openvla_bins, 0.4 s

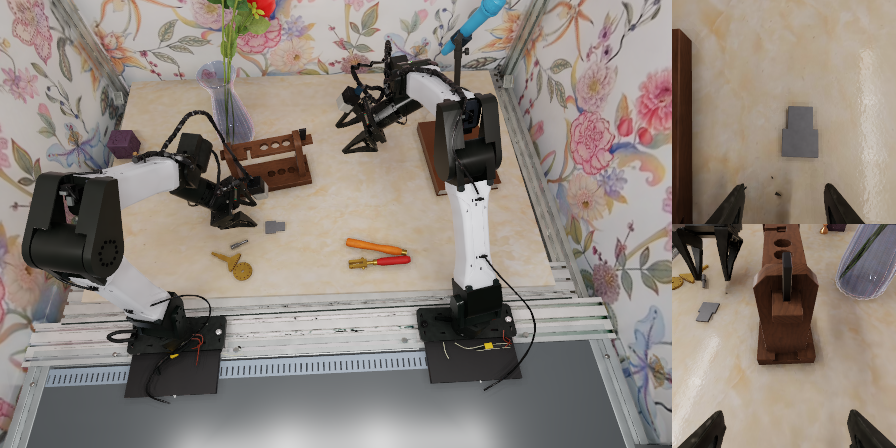R 20 -210 924, -84 39 38, -19 -86 48, 77. L -198 -24 898, 60 31 73, 9 88 -46, 53. Camera 829, -1 -47 -88

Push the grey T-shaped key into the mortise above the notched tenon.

128 128 128 128 128 128 212 128 128 128 128 127 129 148
